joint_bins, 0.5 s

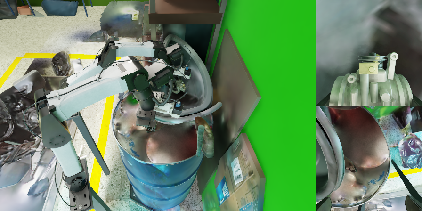R joints 10 97 103 -82 4 45, 348 -183 290, 25 -3 -97, -57 -81 -12, 91. L joints -6 153 143 -57 18 35, 590 118 101, 34 -35 -87, -70 -71 1, 77. Camera 209 -574 858, 23 60 -77, 93 -36 0

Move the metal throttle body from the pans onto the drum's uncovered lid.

128 128 128 128 128 128 255 126 108 138 98 127 126 188
